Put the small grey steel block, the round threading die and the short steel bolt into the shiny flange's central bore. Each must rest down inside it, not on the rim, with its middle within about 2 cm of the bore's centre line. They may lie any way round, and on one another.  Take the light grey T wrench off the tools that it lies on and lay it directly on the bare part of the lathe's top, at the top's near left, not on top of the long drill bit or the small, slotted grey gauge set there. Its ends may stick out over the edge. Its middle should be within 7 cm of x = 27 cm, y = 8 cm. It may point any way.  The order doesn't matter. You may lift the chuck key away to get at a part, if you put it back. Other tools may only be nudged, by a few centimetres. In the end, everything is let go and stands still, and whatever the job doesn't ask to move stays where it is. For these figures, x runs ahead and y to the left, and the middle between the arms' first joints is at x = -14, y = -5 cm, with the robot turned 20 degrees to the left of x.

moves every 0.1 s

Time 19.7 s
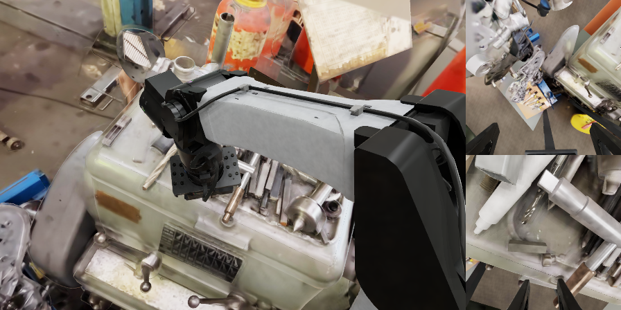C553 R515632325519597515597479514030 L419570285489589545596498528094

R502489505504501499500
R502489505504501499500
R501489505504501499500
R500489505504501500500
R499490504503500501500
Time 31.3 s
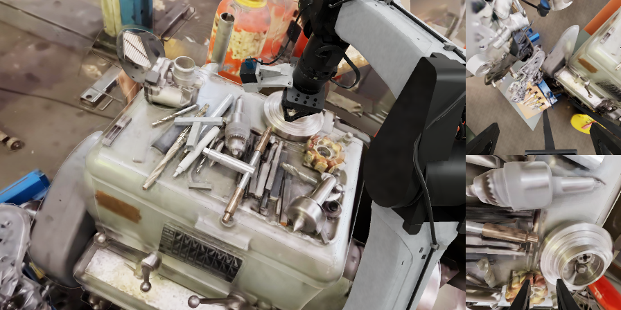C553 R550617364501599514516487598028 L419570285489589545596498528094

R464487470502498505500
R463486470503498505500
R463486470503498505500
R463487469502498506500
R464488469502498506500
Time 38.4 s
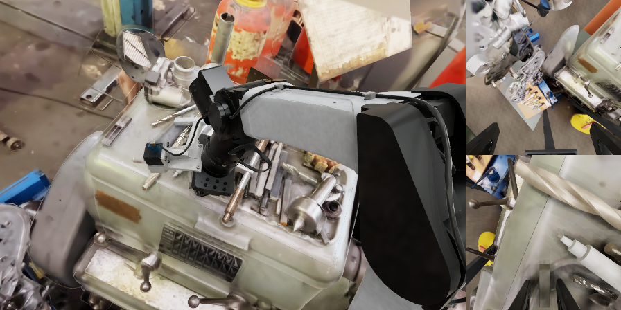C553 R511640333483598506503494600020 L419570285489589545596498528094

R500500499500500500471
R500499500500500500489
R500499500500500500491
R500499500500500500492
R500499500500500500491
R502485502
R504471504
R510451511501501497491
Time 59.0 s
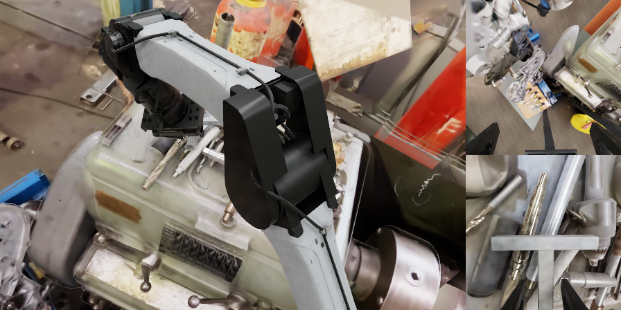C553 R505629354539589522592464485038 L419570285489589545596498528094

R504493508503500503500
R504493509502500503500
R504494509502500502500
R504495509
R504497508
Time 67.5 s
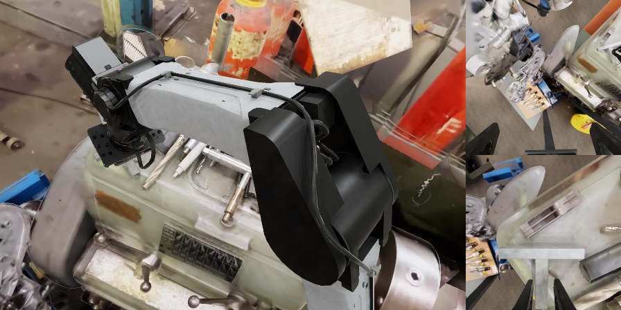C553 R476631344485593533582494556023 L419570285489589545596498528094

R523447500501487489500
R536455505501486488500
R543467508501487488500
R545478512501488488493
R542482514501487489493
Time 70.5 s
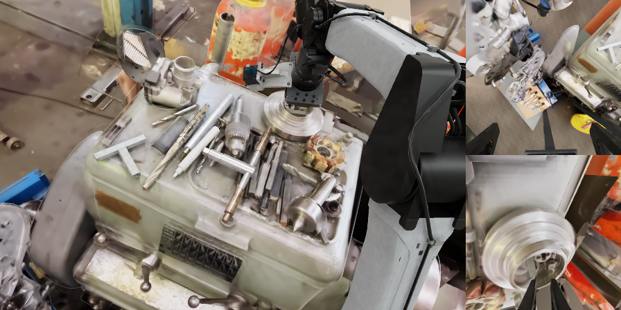C553 R559620381518592536507462592017 L419570285489589545596498528094

R507502508501497497500
R506505506500497498500
R507506505500497498500
R506505505500498498500
R504504503
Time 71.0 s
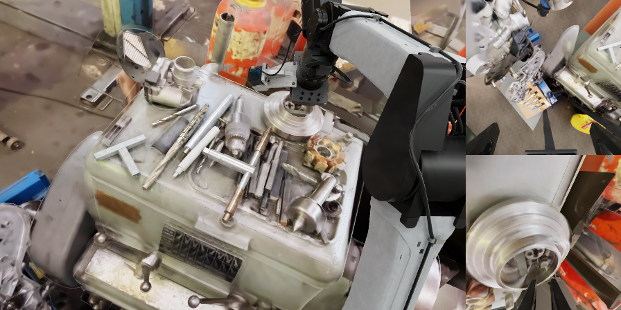C553 R561621383519590538503460592017 L419570285489589545596498528094

R501505501
R500505500
R500504500
R500505499
R500504499
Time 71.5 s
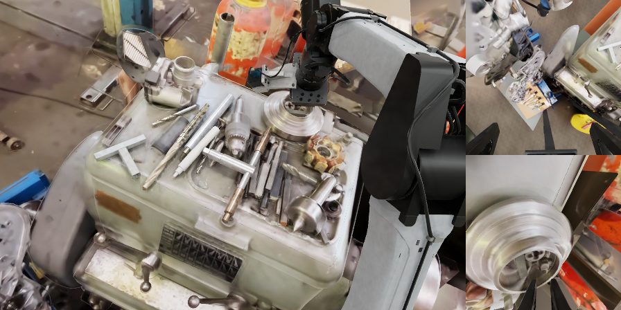C553 R562622383519591538503461592017 L419570285489589545596498528094

hold
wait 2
R500502500499501501500
R501503500497503502500
R502505500498503502500
R502504501499503502500
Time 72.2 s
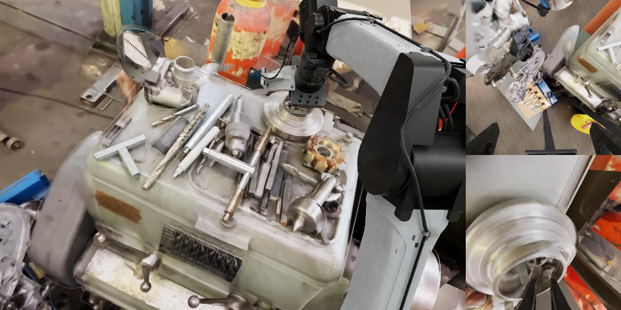C553 R562624383520591536503463593017 L419570285489589545596498528094

R502503501
R501504501
R501505503
R500505504
R501503505
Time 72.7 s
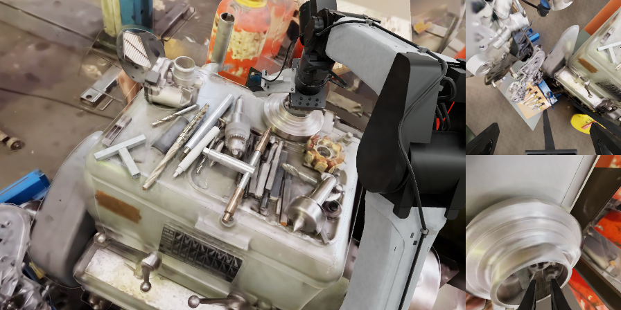C553 R563626383520592534504464593017 L419570285489589545596498528094

R500501507
R500498507
R500498507
R500498505
R500498504
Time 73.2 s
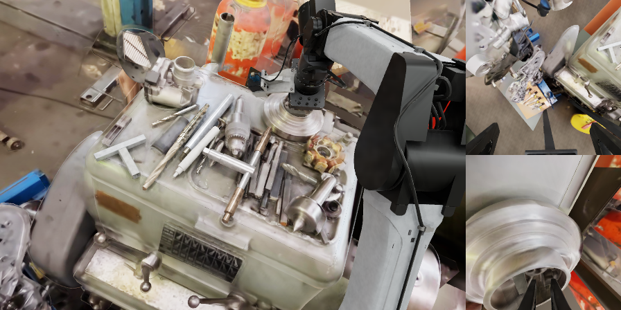C553 R563627384520592534504464593017 L419570285489589545596498528094

R500498504
R500498504
R500498503
R500498502
R499498501
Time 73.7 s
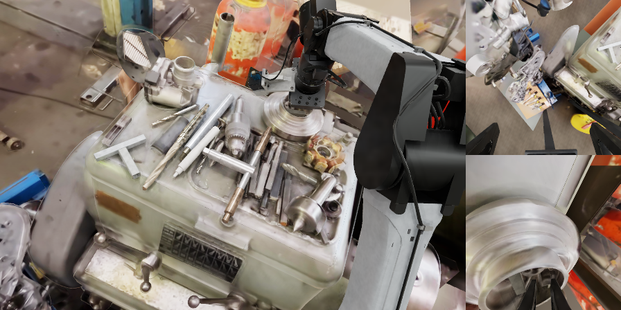C553 R563627385520592535505464593017 L419570285489589545596498528094

R499498501
R499498501
R499498501
hold
hold
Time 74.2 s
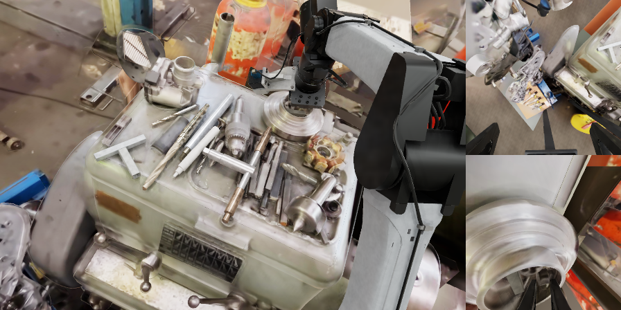C553 R563626385519592535506463593017 L419570285489589545596498528094

hold
R500501500
R500503500
R500503500
R500504500
R500504499
R500504499
R500504497
R500505495
R500504494
R500502492
R500502491
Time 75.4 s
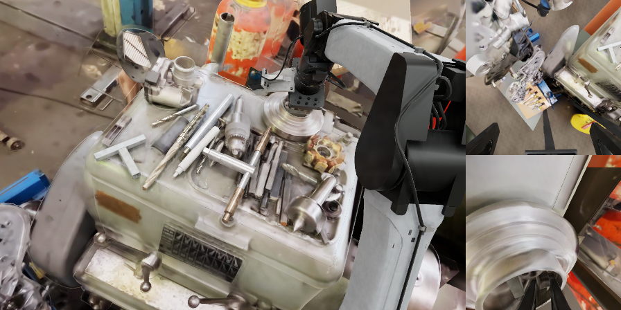C553 R563627386519591537506462592017 L419570285489589545596498528094

R500502490
R500502490
R501502490
R501502490497500499500
R500502489497500499500
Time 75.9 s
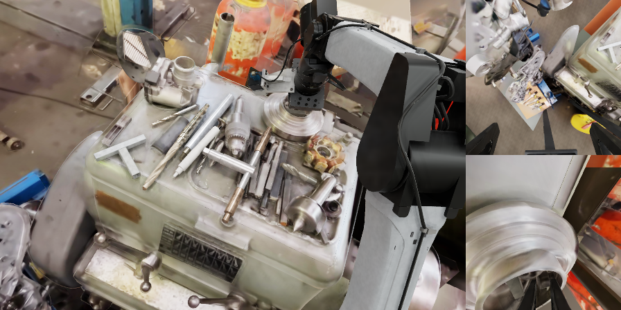C553 R563627385519591538506461592017 L419570285489589545596498528094

R500502490497500499500
R500502491497500499500
R501502493
R501502495
R501502496
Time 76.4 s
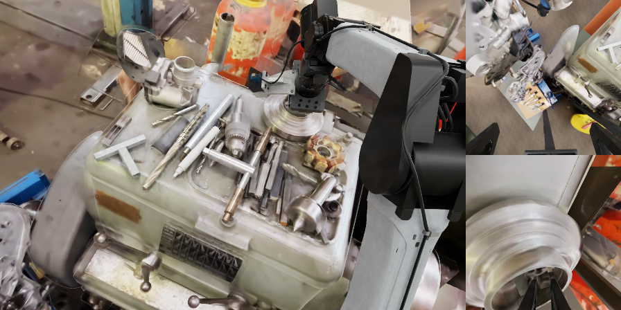C553 R563627384519591537506461592017 L419570285489589545596498528094

R500501497
R500501497
R500501498
hold
hold
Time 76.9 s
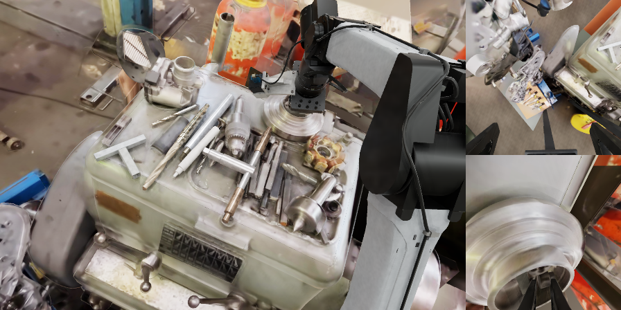C553 R563627384519591536506462592017 L419570285489589545596498528094

hold
R500501499
R499501498
R499501497
R499501497
R499499499
R499497501
R499492501
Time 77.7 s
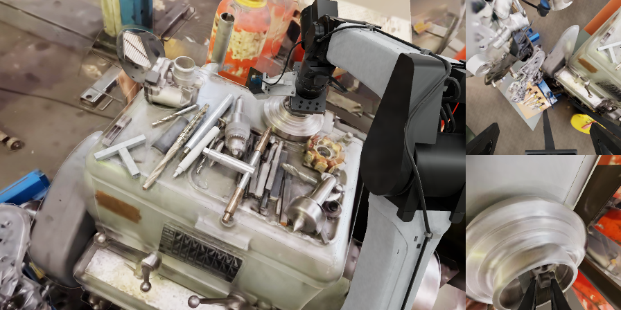C553 R563627382520591535506463593017 L419570285489589545596498528094

R499486501
R499473499
R499460500
R499444495504500501500
R500431490506500501500
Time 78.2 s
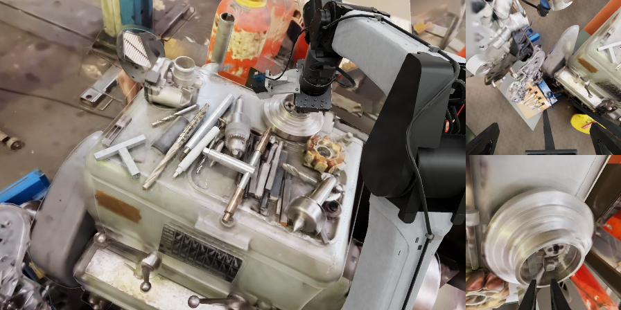C553 R563621377520594528506470595016 L419570285489589545596498528094

R500430490508500501500
R500437492508500501500
R500458498507500501500
R500475504506500501500
R499484508506500500500
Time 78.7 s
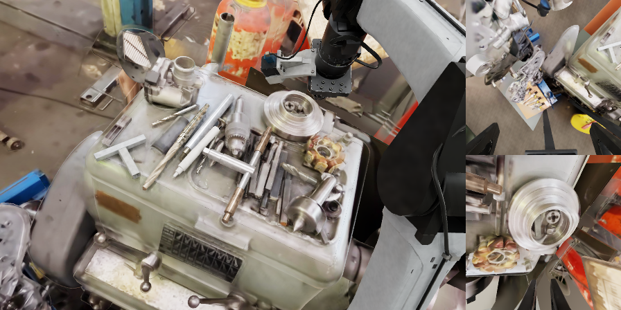C553 R564607372520594529506470595016 L419570285489589545596498528094

R498484511507500500500
R499483513508500501500
R499484513508500501500
R499487511507500501500
R499491508505500500500
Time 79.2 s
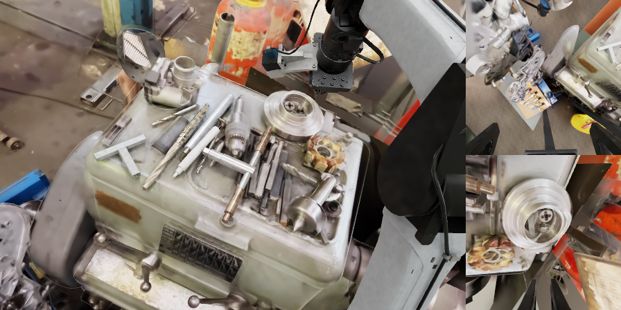C553 R564605374520593532506466594016 L419570285489589545596498528094

R499493505504500500500
R500495503
R500498501
hold
R500503499
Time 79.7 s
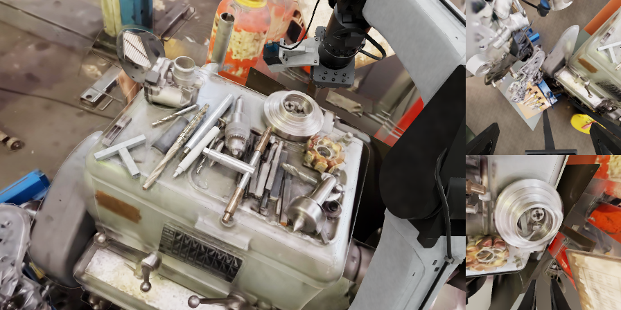C553 R564602375519591536506462592016 L419570285489589545596498528094

R500503499
R500503499
R500503498
R500503499
R500503499
R500503499
R500503499
R498515499493500502484
R495526499488500504484
R493539501482500507500
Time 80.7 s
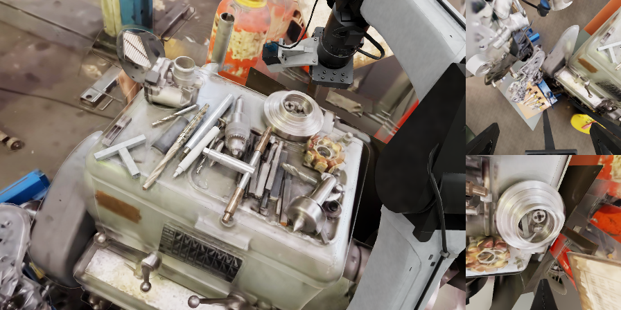C553 R563604376518593532506466594000 L419570285489589545596498528094

R492548499478500508500
R493539495482500507500
R495534491483500507500
R495527491484500507500
R496524495487501506500
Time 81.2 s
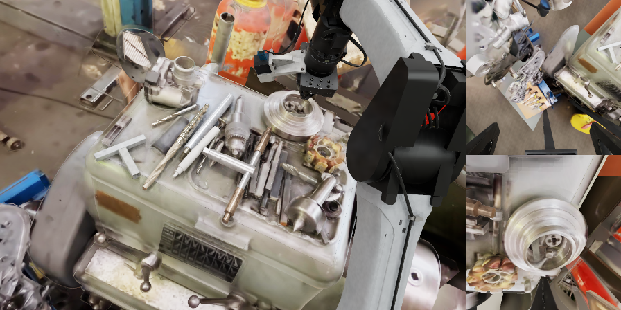C553 R560615377512598517508482598000 L419570285489589545596498528094

R497527494489500504500
R499526489490500503500
R500520492493500502500
R501522494494500502500
R501522496495500501500
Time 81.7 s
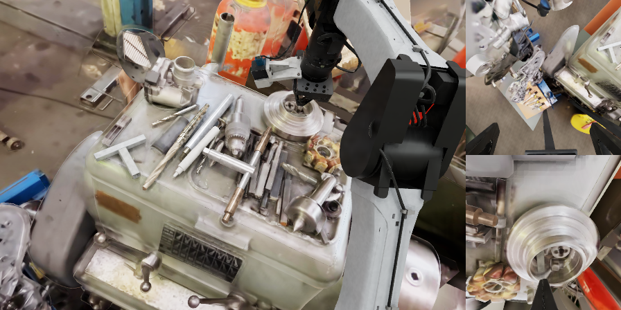C553 R560621376509599511508488599000 L419570285489589545596498528094

R501522497495500501500
R501520499496500501500
R502520500496500501500
R502521500496500501500
R502522500495500501500
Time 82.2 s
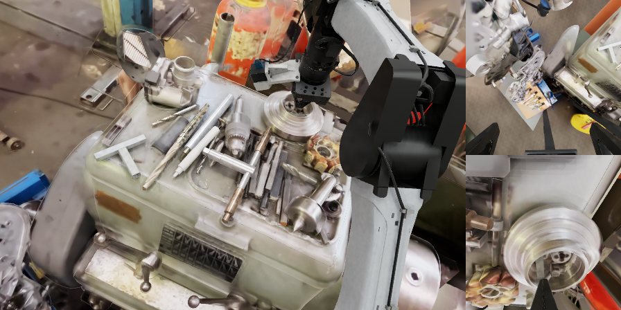C553 R560622377509599511509488599000 L419570285489589545596498528094

R502520498495500501500
R501517498496500501500
R501513498497500501500
R501513498496500501500
R501512497496500501500
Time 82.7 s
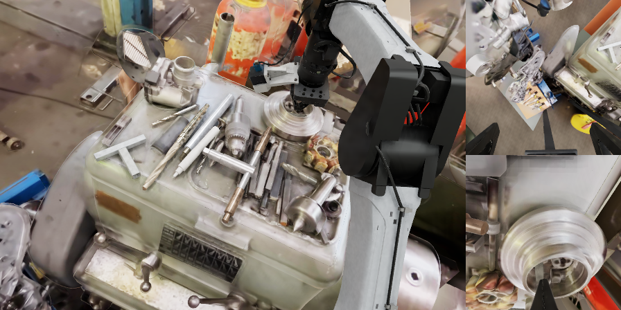C553 R560625377509599510509489599000 L419570285489589545596498528094

R501511497496500501500
R501506499
hold
hold
R499498499
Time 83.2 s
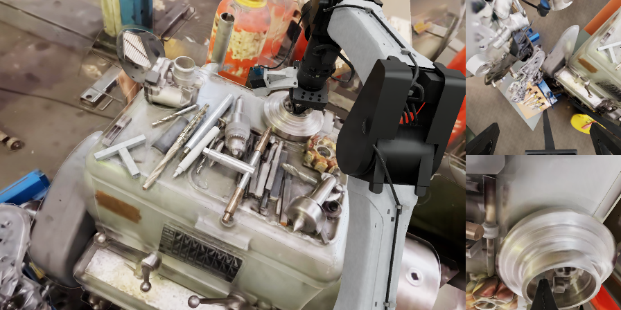C553 R560627377508599508509491599000 L419570285489589545596498528094

hold
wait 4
R500501499
R500503498
R500505498
R500505499
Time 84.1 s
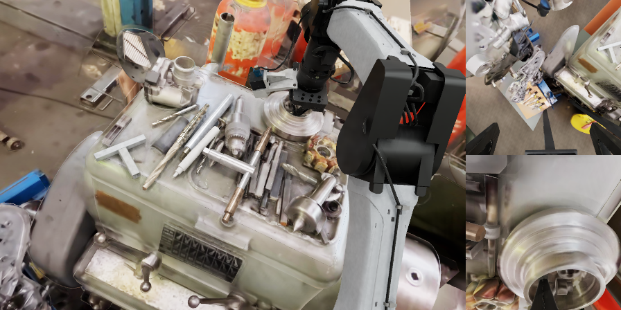C553 R560628377508599507509492599000 L419570285489589545596498528094

R499503500
R499503500
R500503501
R500503502
R500503504
R500503505
R500503506
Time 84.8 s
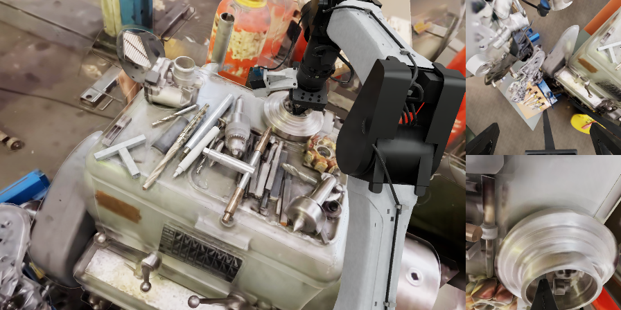C553 R560628377508599508509492599000 L419570285489589545596498528094

R500503505
R500503503
R500503502
R500503501
R500503501
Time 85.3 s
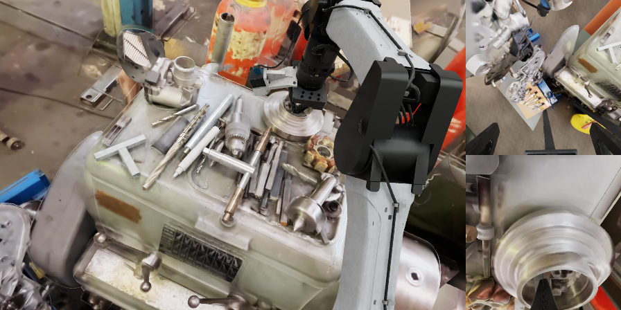C553 R560628378508599508509491599000 L419570285489589545596498528094

R500503501
R500503501
R500503501
R500503501
R500503501
R500503501
R500503501
R500503501
R500503500
R500500500
R500497499
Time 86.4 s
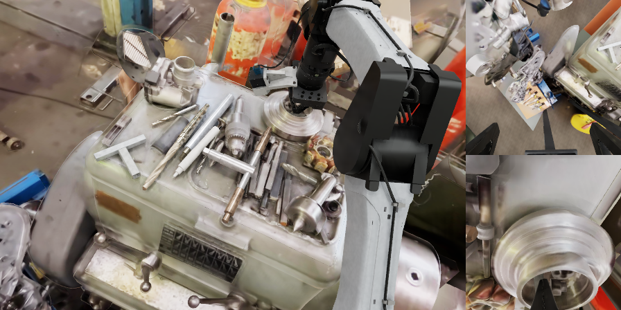C553 R560628378508599507509492599000 L419570285489589545596498528094

R501496497
R501495493
R502497491
R502499489
R502501490
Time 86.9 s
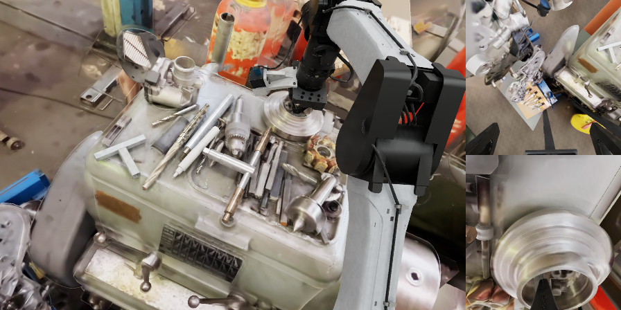C553 R560628378508599509509490599000 L419570285489589545596498528094

R502503490
R502504490
R502506491
R502506491497500500500
R502506492497500500500
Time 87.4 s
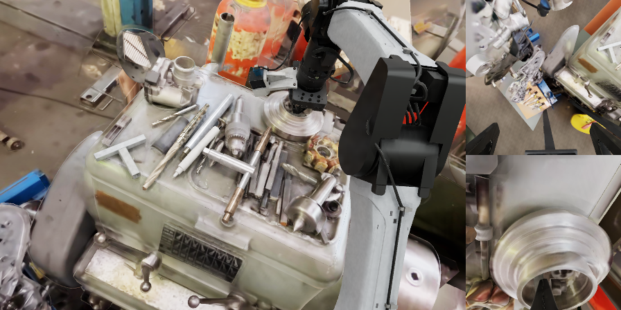C553 R560628378508599511509489599000 L419570285489589545596498528094

R502505494497500500500
R502505495497500500500
R502505497497500500500
R503505498497500500500
R503505499497501500500
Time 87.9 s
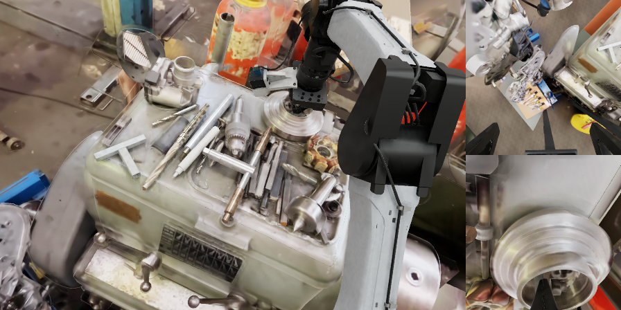C553 R560628378508599510508489599000 L419570285489589545596498528094

R503505498497501500500
R503505498
R503505498
R503505498
R503505498
R503505498
R503505498
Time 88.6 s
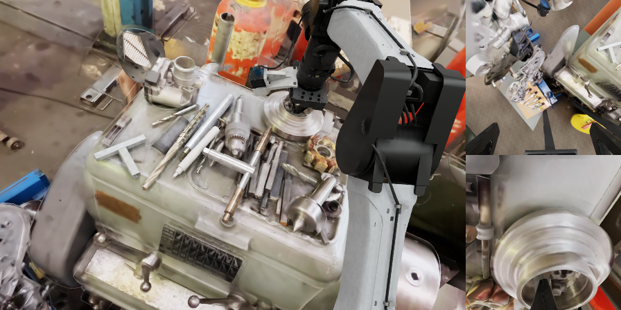C553 R560628378508599509509490599000 L419570285489589545596498528094

R502505498
R502505498
R502505498
R502505498
R502505498
R502505498
R502505498
R502505499
R502505500
R501504501
R501504502
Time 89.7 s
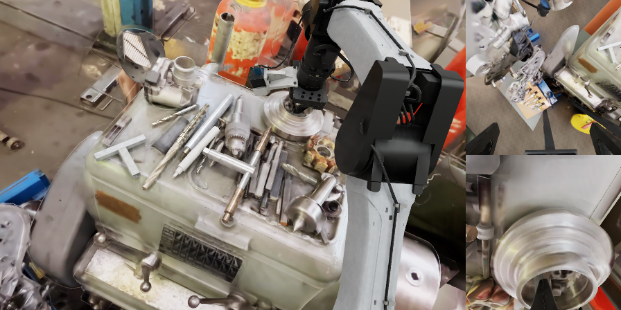C553 R560628378507599508509491599000 L419570285489589545596498528094

R500503502
R500502503
R500499504
R500496504
R500490504502500499500
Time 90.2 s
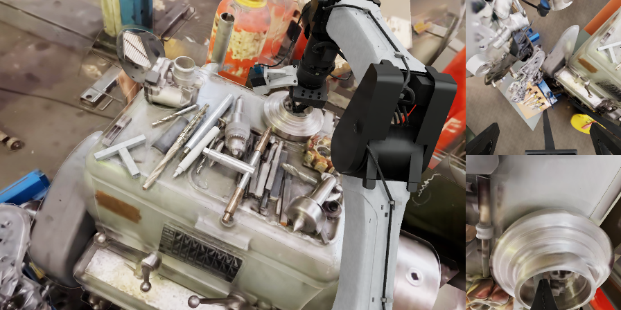C553 R560628379507600506509493599000 L419570285489589545596498528094

R500484503504500499500
R500471501507500499500
R500459500510500499500
R502441494515500498540
R504424490520500498540
